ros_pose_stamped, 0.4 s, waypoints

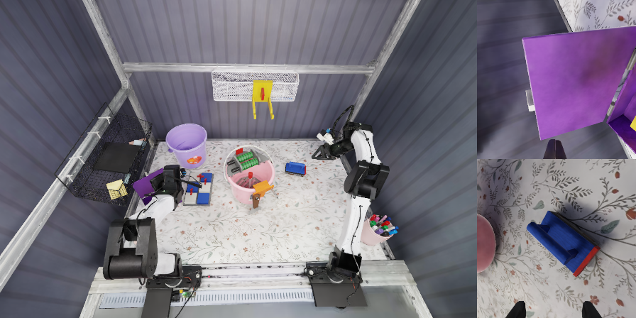R 482 -338 144, 19 60 -77, 31 -78 -54, 43. L 344 422 152, 55 71 -44, -36 -27 -89, 0. Camera -141 71 878, 64 -2 -76, -2 -100 1
right_pose: {position: {x: 0.4818, y: -0.3376, z: 0.1441}, orientation: {x: -0.934, y: -0.122, z: -0.140, w: 0.305}}
right_gripper: {position: 0.0431}
left_pose: {position: {x: 0.3438, y: 0.4223, z: 0.1522}, orientation: {x: -0.785, y: 0.323, z: -0.140, w: 0.510}}
left_gripper: {position: 0.0000}

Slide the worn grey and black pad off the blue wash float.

right_pose: {position: {x: 0.4810, y: -0.3366, z: 0.1343}, orientation: {x: -0.866, y: -0.291, z: -0.225, w: 0.340}}
right_gripper: {position: 0.0419}
left_pose: {position: {x: 0.3444, y: 0.4225, z: 0.1526}, orientation: {x: -0.788, y: 0.320, z: -0.137, w: 0.508}}
